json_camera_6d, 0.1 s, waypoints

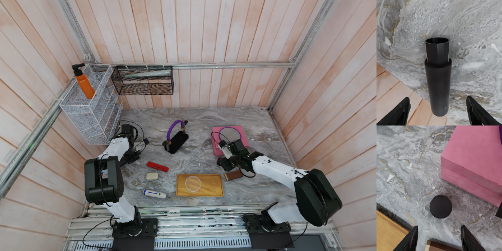R 202 199 900, -26 22 94, 85 -41 33, 54. L -336 167 926, -27 42 87, 58 79 -20, 72. Camera 895, -1 -63 -78
{"right": {"position": [0.202, 0.199, 0.900], "rotation": [-0.456, -0.886, 0.081, 0.851, -0.407, 0.331], "gripper": 0.054}, "left": {"position": [-0.336, 0.167, 0.926], "rotation": [0.769, -0.448, 0.457, 0.579, 0.790, -0.201], "gripper": 0.072}}

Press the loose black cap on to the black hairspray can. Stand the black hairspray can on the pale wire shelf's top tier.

{"right": {"position": [0.195, 0.206, 0.934], "rotation": [-0.458, -0.885, 0.084, 0.850, -0.408, 0.332], "gripper": 0.054}, "left": {"position": [-0.347, 0.184, 0.957], "rotation": [0.766, -0.453, 0.456, 0.583, 0.788, -0.196], "gripper": 0.072}}
